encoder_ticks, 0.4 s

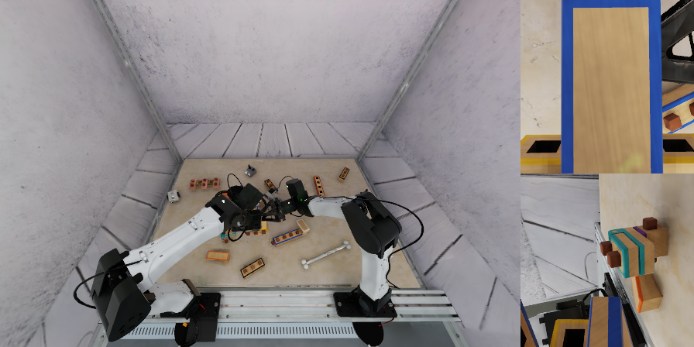R joints 31 117 65 10 -69 52, 296 52 113, -25 94 -25, 1 -26 -97, 46. L joints -42 80 66 -53 2 -43, 237 88 161, 26 -27 -93, -1 -96 27, 31. Camera -43 62 784, 65 0 -76, 0 -100 0
2401,3380,2784,2158,1259,2639,46,1573,2964,2797,1444,2067,1555,31

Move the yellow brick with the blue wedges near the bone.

2348,3343,2829,1896,1244,2435,46,1573,2964,2797,1447,2067,1555,0
